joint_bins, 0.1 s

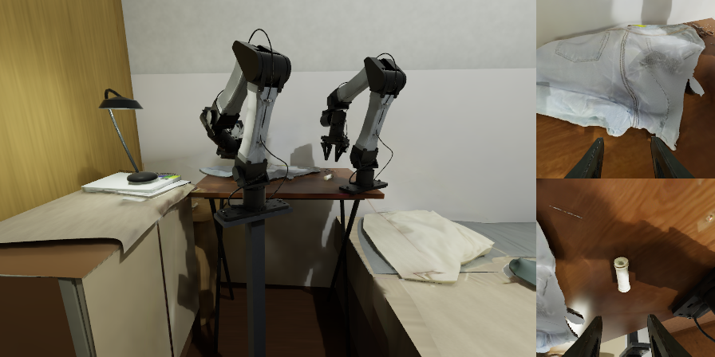R joints -10 73 49 -73 -12 63, 168 -224 90, -7 22 -97, -96 -28 0, 45. L joints 5 72 34 -16 46 42, 290 138 109, 48 -67 -57, -80 -60 4, 46. Camera -584 529 262, 84 -49 -24, -51 -86 0

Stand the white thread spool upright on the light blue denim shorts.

128 129 126 130 128 128 128 129 128 128 128 128 129 128
